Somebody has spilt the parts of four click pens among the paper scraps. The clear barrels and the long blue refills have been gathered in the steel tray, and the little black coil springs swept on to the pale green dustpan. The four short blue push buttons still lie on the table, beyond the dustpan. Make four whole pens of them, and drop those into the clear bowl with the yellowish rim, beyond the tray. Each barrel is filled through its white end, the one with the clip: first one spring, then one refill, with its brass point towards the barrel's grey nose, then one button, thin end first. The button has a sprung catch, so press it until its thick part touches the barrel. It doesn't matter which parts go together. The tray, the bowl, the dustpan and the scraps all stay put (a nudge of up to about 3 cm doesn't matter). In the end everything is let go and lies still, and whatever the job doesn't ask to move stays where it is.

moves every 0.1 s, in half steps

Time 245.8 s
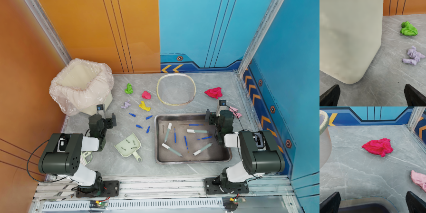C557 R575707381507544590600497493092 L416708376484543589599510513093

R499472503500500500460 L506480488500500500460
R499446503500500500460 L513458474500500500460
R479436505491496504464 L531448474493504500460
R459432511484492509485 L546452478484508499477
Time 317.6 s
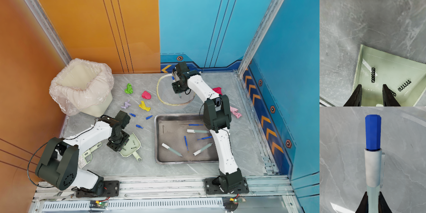C557 R523710420483590540592500539014 L445718330499600499555501584031

R509524496495500496490
R509520496
R508510497
R506502498
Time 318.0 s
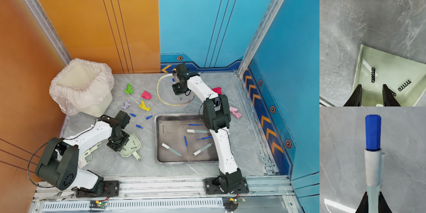C557 R524713420484591538592500538014 L445718330499600499555501584031

R504496502
hold
hold
hold
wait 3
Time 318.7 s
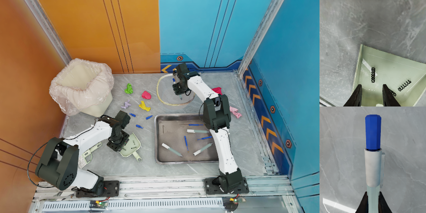C557 R524713420485591538592499538014 L445718330499600499555501584031

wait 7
R498496501
hold
hold
hold
R500500500500500500524
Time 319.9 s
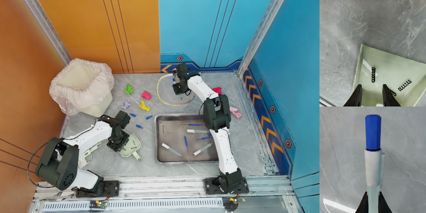C557 R524713420485591538592499539015 L445718330499600499555501584031

R500500500500500500524
R500500500500500500520
hold
hold
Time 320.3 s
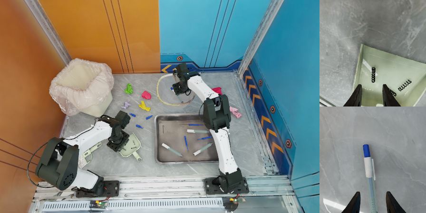C557 R524713420484591539592499539037 L445718330499600499555501584031

hold
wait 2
R503472491
R506444484
R511418473
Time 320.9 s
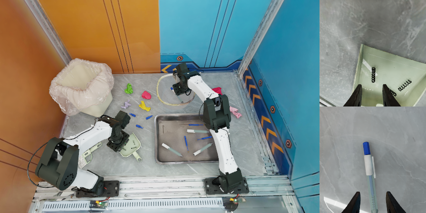C557 R525712419485592537592499539037 L445718330499600499555501584031

R513392467
R518376456506498501500
R522370451508496502500
R526388436505488497500
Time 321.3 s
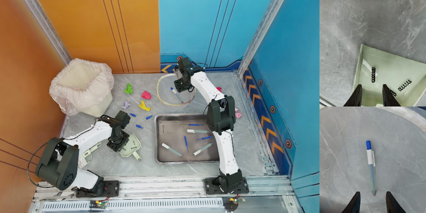C557 R526697414484591539592499540037 L445718330499600499555501584031

R535416420500480490500
R527454430496480488500
R529478429493470483500
R528490427495462479500
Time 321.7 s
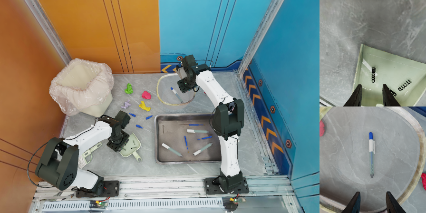C557 R530690405485592537587494549037 L445718330499600499555501584031

R534500416493454476500
R536498412493450476500
R536498415496448476500
R536506415493448476500
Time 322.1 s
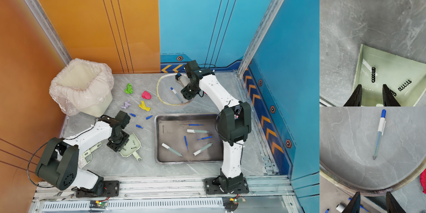C557 R535692394488595529572488568037 L445718330499600499555501584031

R536516412491446477500
R536522412489446476500
R537530406485446479500
R537530406484448480500
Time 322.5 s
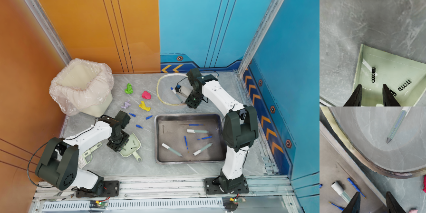C557 R540696382492598521551486585037 L445718330499600499555501584031

R528520427488460486500
R529522426486462487500
R532526422485460486500
R529524426486466487500
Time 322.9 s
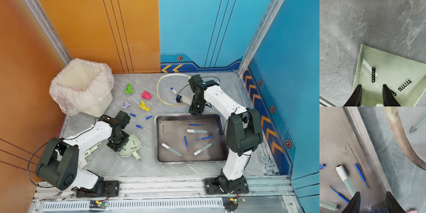C557 R544701372495599513533489594037 L445718330499600499555501584031

R529526426485466489500
R528524427484468491500
R528526425483468490500
R522518441485476493500
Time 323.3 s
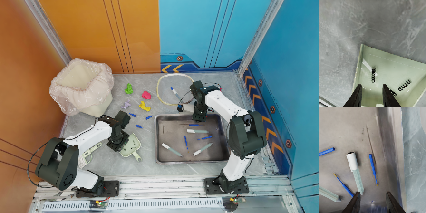C557 R547705365498600507518494598037 L445718330499600499555501584031

R519520450488480494500
R517522457489486495500
R517526454489488495500
R514522461491490497500
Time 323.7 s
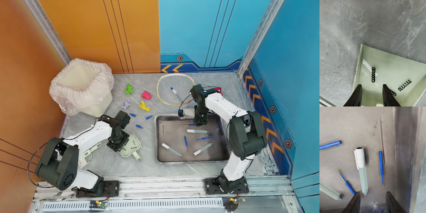C557 R548708361499600503511497599037 L445718330499600499555501584031

R513518467493492497500
R512514468493492497500
R512514468493494497500
R513514467493494497500
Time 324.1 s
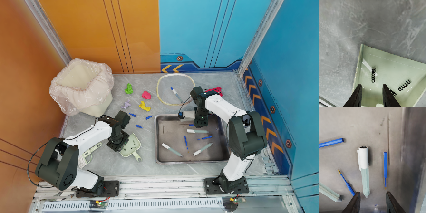C557 R549711360500600502508498600037 L445718330499600499555501584031

R512514468493494497500
R512508468493496497500
R511504473494498499500
R509502474
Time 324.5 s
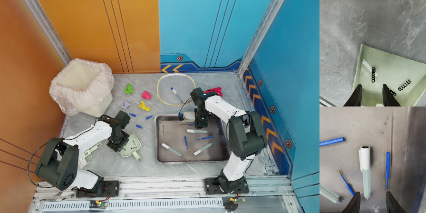C557 R549712359500600502507499600037 L445718330499600499555501584031

R509500474494498499500
R510502472493498497500
R510500472493498497500
R507500475
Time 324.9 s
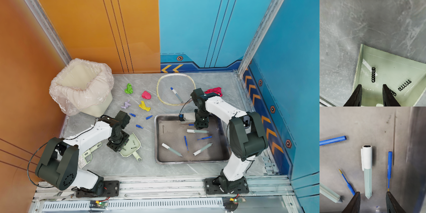C557 R549712358500600501506499600037 L445718330499600499555501584031

R505500482
R504502488
R502502492
R502502496
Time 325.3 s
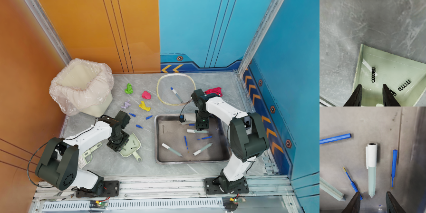C557 R550712356500600500506500600037 L445718330499600499555501584031

hold
hold
hold
hold
R502518499500502500496 L493508507500500500483
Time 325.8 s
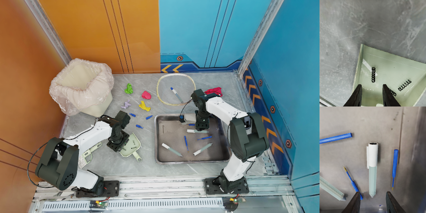C557 R550712356501600499506501600036 L445718330499600499555501584027

R504534499 L487516514500502500483
R504532502 L487516514500502500490
R501532509 L490522514
R500532514 L495526511
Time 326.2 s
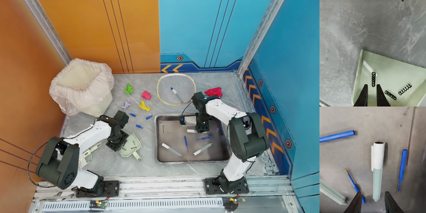C557 R551716354501600499506501600033 L443719330500600499555501584014

R500530510 L497524509
R500532510 L498522508
R498532511 L500522510
R498534508 L498522508
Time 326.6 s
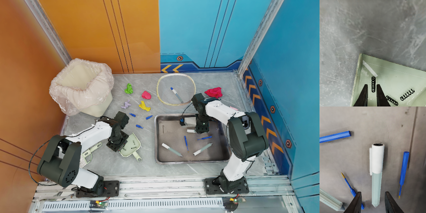C557 R551718355501600500506500600033 L443722331500600499555501584014

R500534507 L498524508
R500534507 L498522508
R500534507 L498522508
R500532507 L497520507
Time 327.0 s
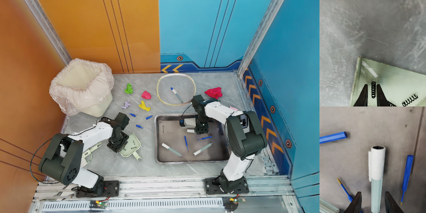C557 R551721355501600500506500600033 L443724331499600499555501583014

R500526507 L497516507
R500518507 L497512507
R500516507 L497510507
R501516504 L497508507
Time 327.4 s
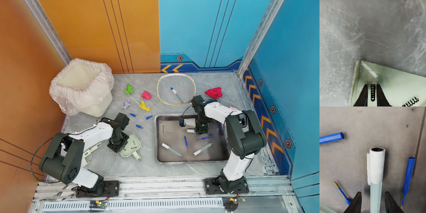C557 R551723355501600500506500600033 L443725331500600499555501584014

R499514503 L499506506
R499508503 L499504503
L499504503
L499504503
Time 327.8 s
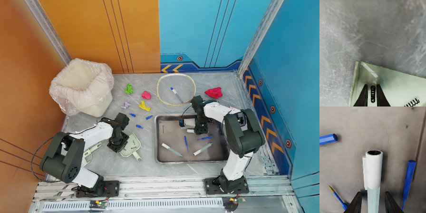C557 R551724356501600500506500600033 L443725331500600499555501583014

hold
hold
R500500500500502500466 L498500501500500500487
R500500500500502500466 L498498501498500501487
R500498500500502500486 L499500498
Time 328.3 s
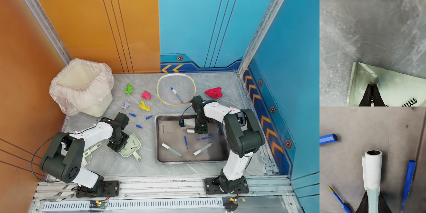C557 R551724356501600500506500600014 L443725332500600500555500583005

R500498500500502500487
R500498500500502500487
hold
R498470501
R498442504503502501490
R482428527516506506490
R467416552532510512490
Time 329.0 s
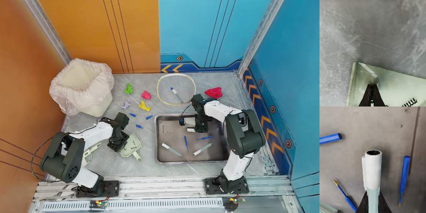C557 R550720357500600500508500600014 L443725332500600500555500583005

R452418567544512518490
R443424576551514521490
R433424583553516524490
R429420588555516527490
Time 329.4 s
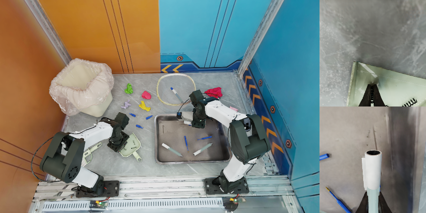C557 R544713364494598518516483597014 L443725332500600500555500583005

R447432568545512523490
R446428569547514526490 L503472505502504499496
R441420570549514529490 L508446512506506498496
R429412570553516534490 L522430531518516495496
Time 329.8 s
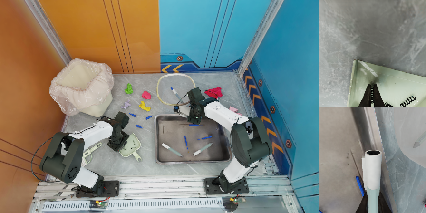C557 R538707372487593535524469592014 L444723333500600500557500582005

R426406568554516540490 L535422551529526490496
R423400565554516543490 L544424557535534488496
R424396562553516546490 L548430559538538488496
R420388557554516550490 L554428560543540488496
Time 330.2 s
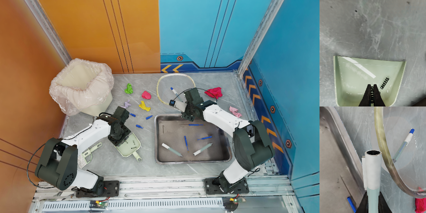C557 R529701378477582551536458583014 L448715339506599513567487573005

R420384553553516553490 L560422566547542487496
R421380547551514557490 L564414568550542488496
R420376543551514560490 L568410570551542486496
R422376534549514564490 L568406567553542488496
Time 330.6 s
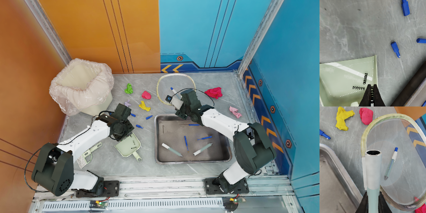C557 R519694381466569564550455574014 L455707347514595528579473555005

R422374527547512565490 L567402566554542487496
R423374519545510569490 L570396563555542489496
R425372515544510571490 L571390561558542489496
R430378504541508574490 L574386558558542489496
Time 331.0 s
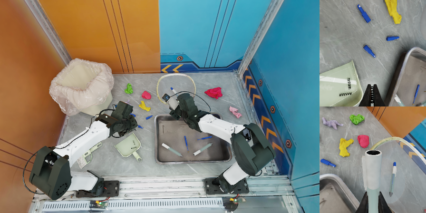C557 R510690381456553572563461567014 L462699353522588541587463533005

R432380496538506576490 L573382554561542490496
R435390487532504578490 L574378551561542490496
R438398480528504580490 L575374545562542491496
R444414471523502579490 L576372543564542490496
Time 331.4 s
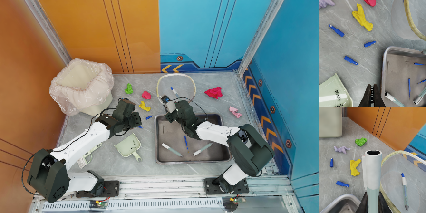C557 R501686377445535576573476564014 L470691357531580552591459508005

R449430465517500578490 L576370540565542492496
R458446453512498577490 L575368535565540492496
R465450446510496578490 L578366532566540493496
R475454439506496576490 L577368527566540493496
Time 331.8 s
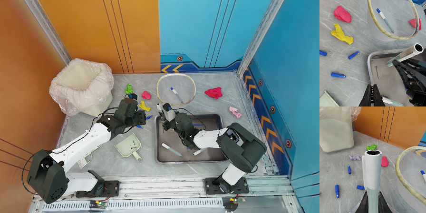C557 R496692368438525574576497565014 L478683360541570559591462482005

R481454438503496575490 L572370523565538492496
R487440453507498566490 L561380521556530490496
R494442453504496563490 L560382517556528490496
R499448450502496559490 L565382513558530492496
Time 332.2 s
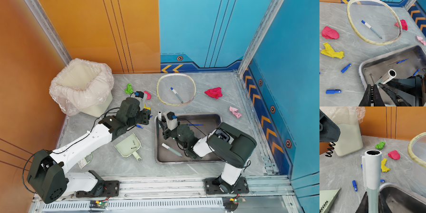C557 R496698359432518571574517565014 L485678361548561563588470463005

R500452454504496551490 L558388511552526491496
R495444472507498542490 L562392509556528493496
R493424493515500536490 L566394508557530495496
R492420503517502532490 L574398505561534497496
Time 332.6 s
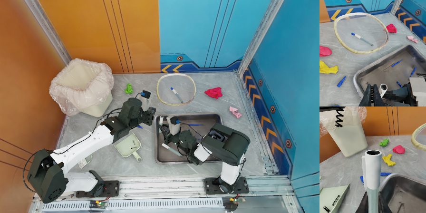C557 R496700354430515570571527565014 L492672361555552565582480447005

R494430502517502525490 L573410503559532498496
R494436502516502523490 L560418502551526496496
R494440499515500521490 L548432499544522494496
R494444499514500520490 L538444498539516493496
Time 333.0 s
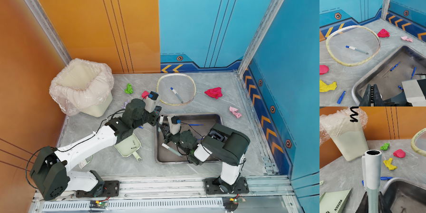C557 R496697354430510571570529565014 L498669361560544566576494435005

R494452499513500515490 L533456495535514491496
R497462499511500512490 L528458495528512491496
R498472501508500509490 L522456497524508489496
R498480501505500507490 L519452499521506485496
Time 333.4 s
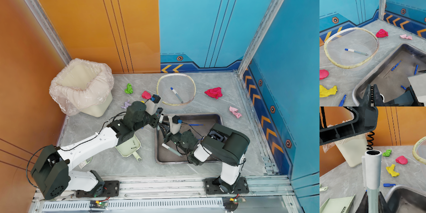C557 R495692354430503571568530566014 L499671361562542566573500432005

R498490501 L517458496519506485496
L515464494517504486496
L517458496519504485496
L518450498518504483496
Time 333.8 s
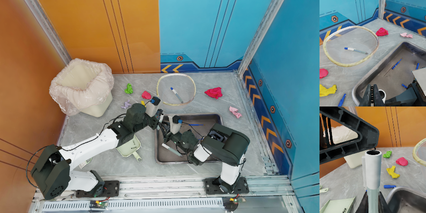C557 R495692354430502571568530566014 L499674360562542566573500432005

L519444499518504483496
L519442499518504483496
L518444498516504484496
L518446498516504484496
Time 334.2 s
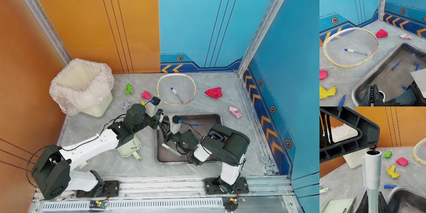C557 R495691354430502571568530566014 L499673360563541567573500431005

L514450500514504485496
L513454498513504486496
L511462495510504490496
L508468494507504493496
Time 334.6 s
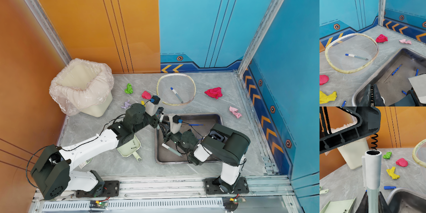C557 R495691354430501571568531566014 L500669361564535568573501432005

R500504500 L507478493505504494496
R499506498 L507486495
R499508498 L498500504
R500508500 L493510507497496502496
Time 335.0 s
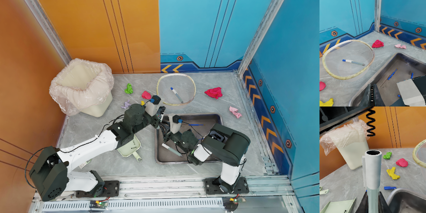C557 R495691354430501571568531566014 L502665359567531567570500429005

R499506498 L492512506496496505496
R499504498 L493512505496496505496
R500504500 L495512503496498505496
L495512503
L495510503
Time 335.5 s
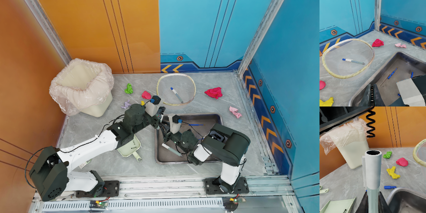C557 R495691354430502571568531566014 L502666359567532567570500429005

L498506504
L498504504
L499500506
L499498506
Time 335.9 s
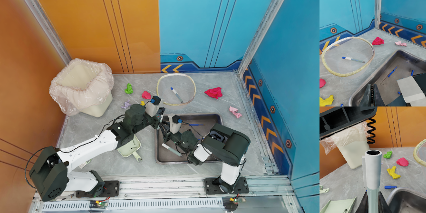C557 R495691354430502571568531567014 L502667359567533567571500429005

L499496506
L501496504
hold
hold
